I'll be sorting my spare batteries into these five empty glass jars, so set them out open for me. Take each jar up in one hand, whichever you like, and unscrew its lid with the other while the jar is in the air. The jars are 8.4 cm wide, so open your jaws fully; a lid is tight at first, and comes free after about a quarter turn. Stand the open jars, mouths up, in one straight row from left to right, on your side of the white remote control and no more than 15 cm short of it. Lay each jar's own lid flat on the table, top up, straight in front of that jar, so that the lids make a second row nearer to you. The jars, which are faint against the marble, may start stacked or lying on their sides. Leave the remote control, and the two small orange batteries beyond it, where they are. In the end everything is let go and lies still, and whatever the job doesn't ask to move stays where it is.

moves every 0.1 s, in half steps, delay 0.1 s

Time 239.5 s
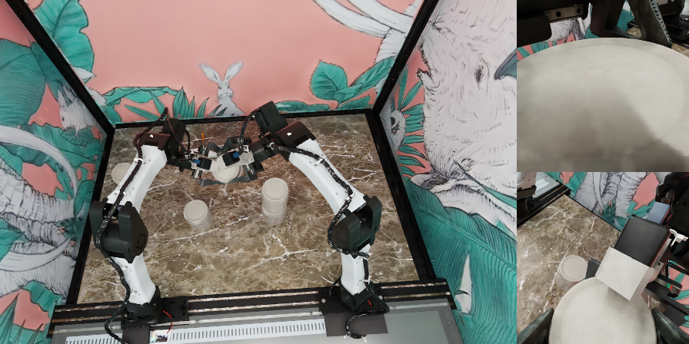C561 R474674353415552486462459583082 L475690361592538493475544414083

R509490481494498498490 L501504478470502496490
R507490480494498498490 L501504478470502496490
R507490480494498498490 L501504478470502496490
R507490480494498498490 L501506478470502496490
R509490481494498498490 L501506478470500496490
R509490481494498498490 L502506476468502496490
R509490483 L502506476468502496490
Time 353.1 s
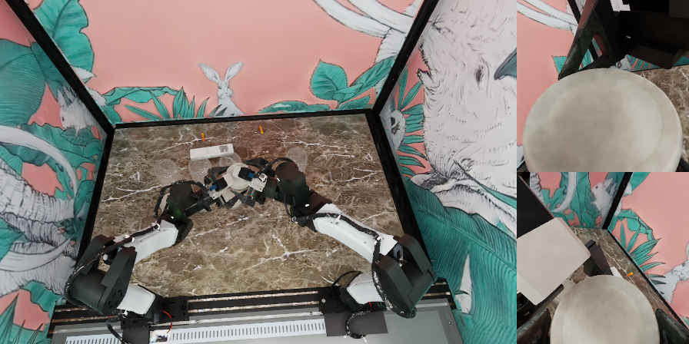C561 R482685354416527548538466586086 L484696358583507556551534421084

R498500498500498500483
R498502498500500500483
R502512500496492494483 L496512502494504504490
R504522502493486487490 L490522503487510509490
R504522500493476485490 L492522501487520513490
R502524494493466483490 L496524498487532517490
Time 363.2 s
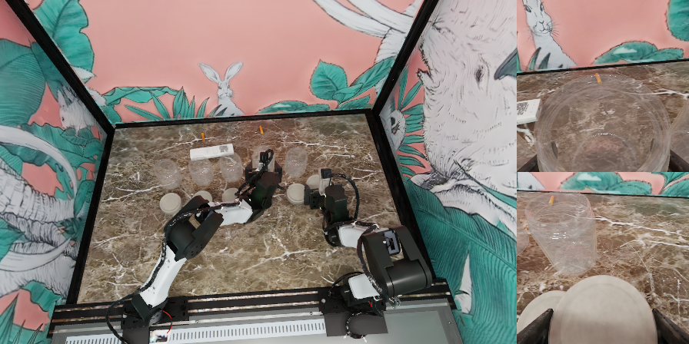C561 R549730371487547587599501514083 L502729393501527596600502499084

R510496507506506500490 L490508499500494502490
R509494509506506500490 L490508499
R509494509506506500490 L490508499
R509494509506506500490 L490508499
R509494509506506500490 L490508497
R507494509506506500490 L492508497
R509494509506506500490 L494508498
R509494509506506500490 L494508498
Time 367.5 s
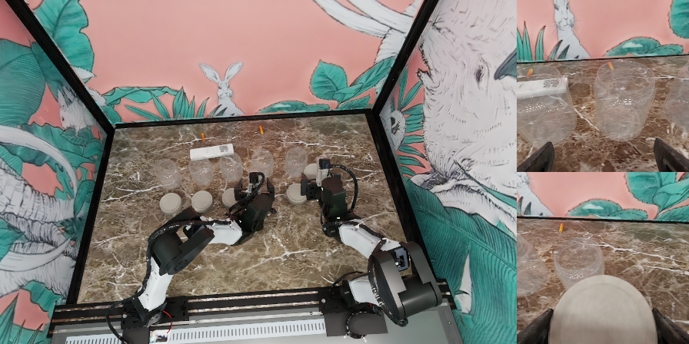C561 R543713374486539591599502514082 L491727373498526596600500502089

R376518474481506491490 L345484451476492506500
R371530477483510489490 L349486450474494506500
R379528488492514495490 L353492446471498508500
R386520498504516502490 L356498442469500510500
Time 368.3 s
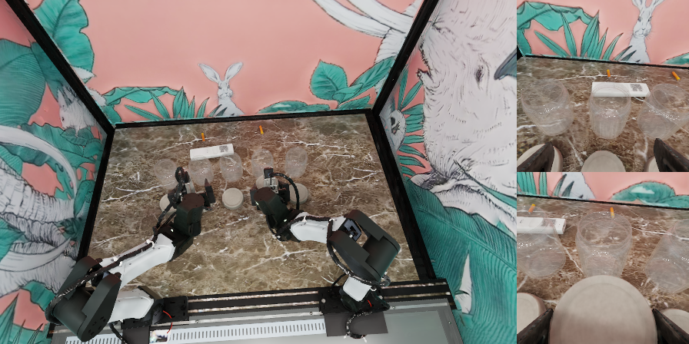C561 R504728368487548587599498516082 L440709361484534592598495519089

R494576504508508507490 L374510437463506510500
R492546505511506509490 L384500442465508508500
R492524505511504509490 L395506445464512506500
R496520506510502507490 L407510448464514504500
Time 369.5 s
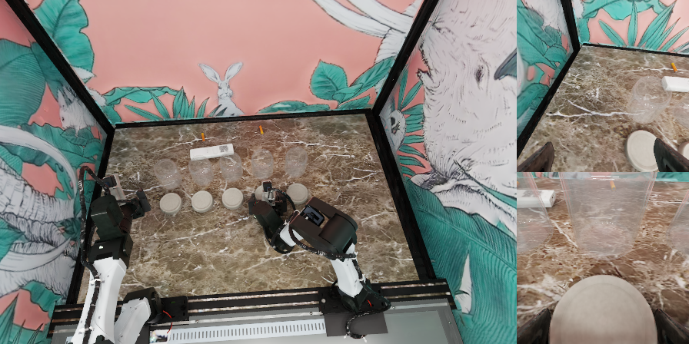C561 R503745369488543589599501512089 L395701347473548583595500531089

R507502490495500492500 L513504493492510497500
R511492485493502489500 L513504493492508497500
R513464479495502492500 L511504493492508499500
R512434477496502494500 L511504493492508499500
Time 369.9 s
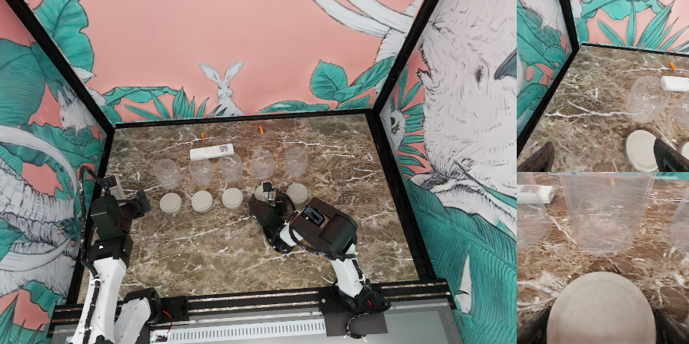C561 R503746368489545589599500512089 L396701348474548584595500530089

R517412479496498496500 L511504493492508499500
R525412484492494493500 L511504493492508497500
R555420488489490489500 L511504493492508497500
R579432489485486487500 L509504493494506498500
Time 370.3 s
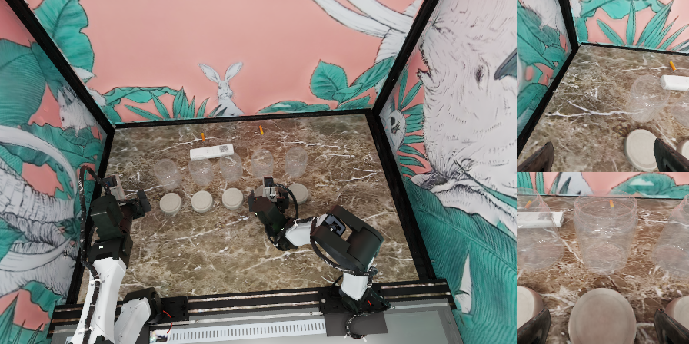C561 R504730366487543589599502514089 L396701347474549583596500529089

R611438495483482485500 L507504492494506498500
R619440496483476485500 L507504492494506500500
R614426502485472487500 L507504492494506500500
R602414503487466489500 L506502494494504498500
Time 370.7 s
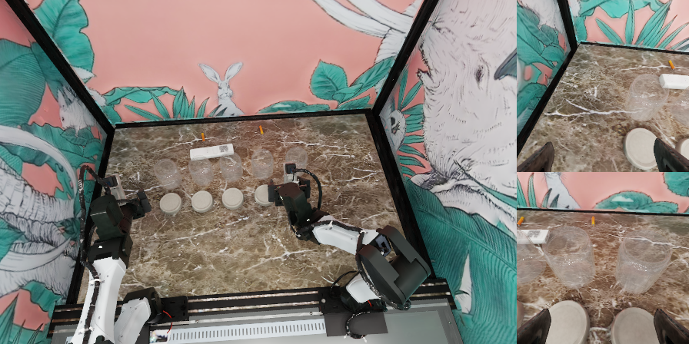C561 R522715369485545588599502515089 L396702347475549583596500529089

R582434498485466489500 L506502494494504498500
R563446494485464489500 L506502494496504498500
R535480486485470491500 L506502494496504498500
R517502483486476493500 L506504494496504498500
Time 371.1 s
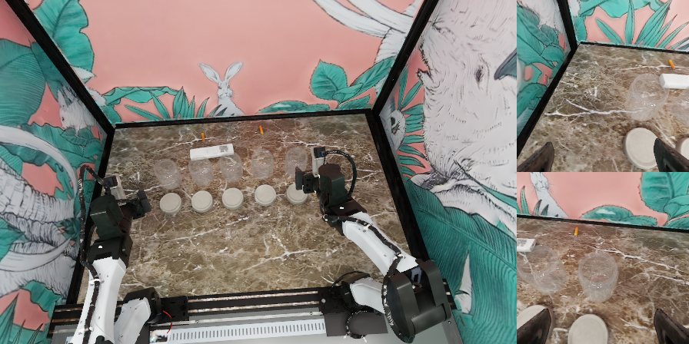C561 R540702373481547586598501521089 L396701347475549583596501529089

R499506482490482495500 L506504494496504498500
R495496488496486498500 L506504494494504498500
R495490490498490498500 L506504494494504498500
R497486492500494500500 L506504494496504498500
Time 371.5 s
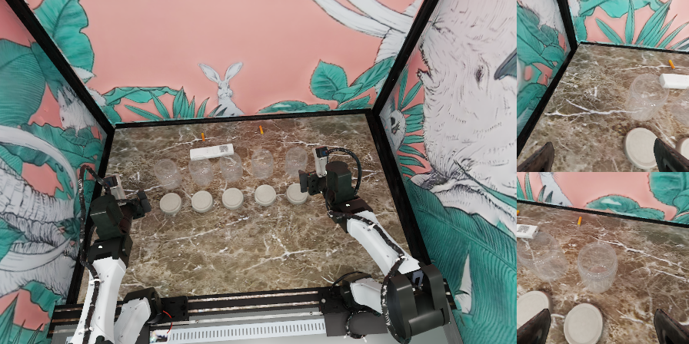C561 R542704371477552582596500527089 L396701347475549583596501529089

R498486494 L506504494496504498500
R498484494 L506504494496504498500
R498484496 L506504494496504498500
R498484496 L506504494496504498500
R498484494 L506504494496504498500
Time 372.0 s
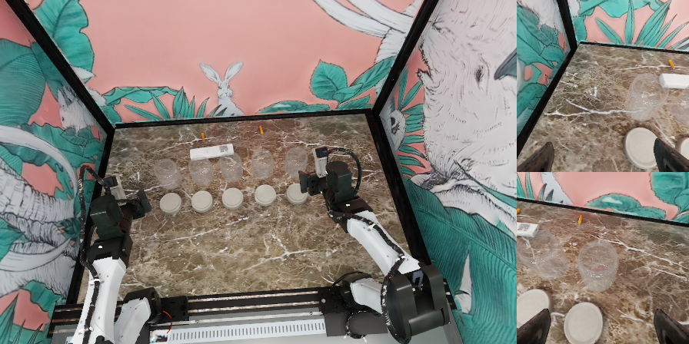C561 R542705371477553582596500528089 L396702347475550583596500528089

R498484496 L504502494
R498484496
R498484496
R498484496
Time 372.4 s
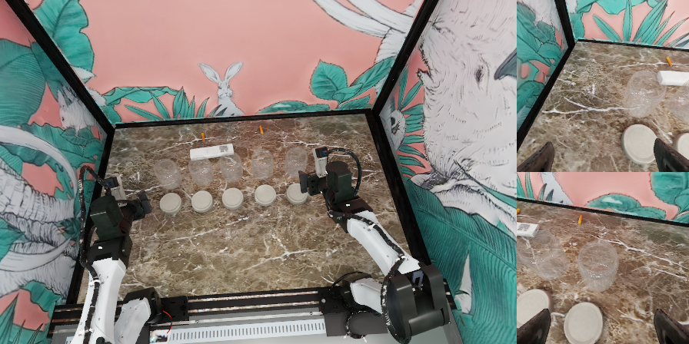C561 R542705371477553582596500528089 L397702347477551583596500527089

R498484496
R498482496
R498484498
R498488498
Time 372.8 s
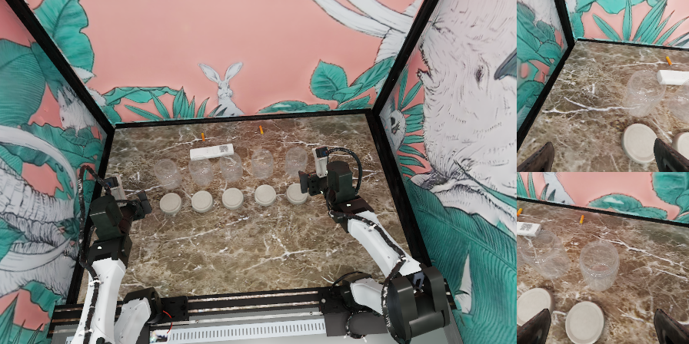C561 R541703371476553581596500529089 L397702346477551583596500527089

R500496498
hold
hold
R500496500
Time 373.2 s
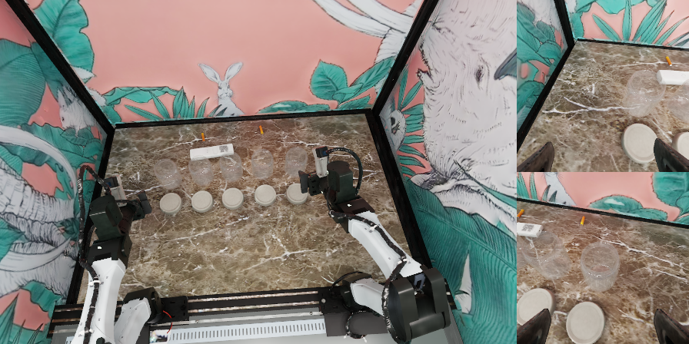C561 R541703370475553581596500529089 L397702346477551583596500527089

R500496500
R500496500
R500496500
R500496500
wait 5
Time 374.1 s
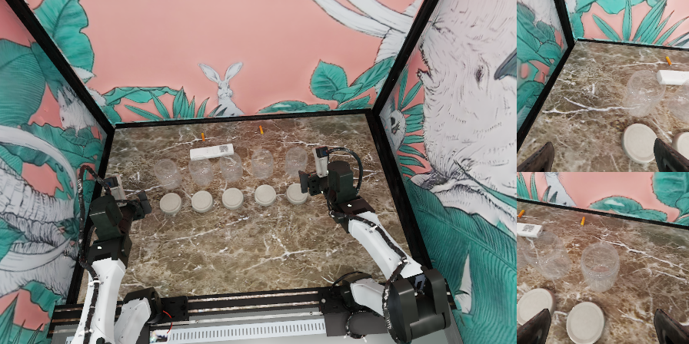C561 R541703370475552581596500529089 L397702346477551583596500527089

hold
hold
hold
hold
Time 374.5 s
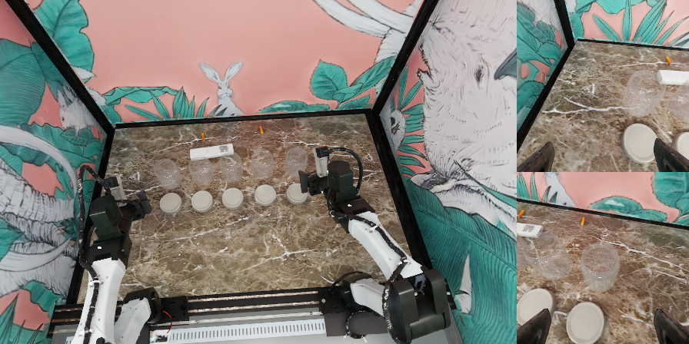C561 R541703370475552582596500529089 L397702346477551583596500527089

hold
hold
hold
hold
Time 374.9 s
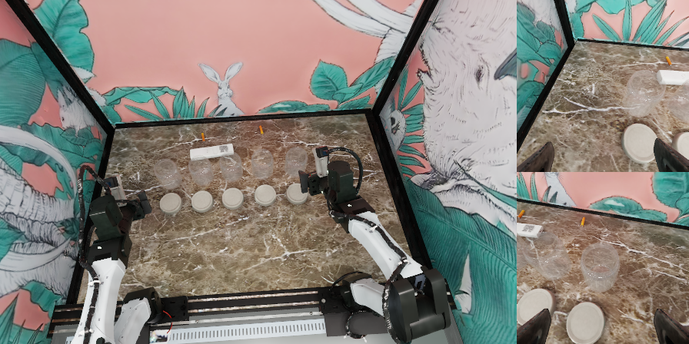C561 R541703370475552582596500529089 L397702346477551583596500527089

done
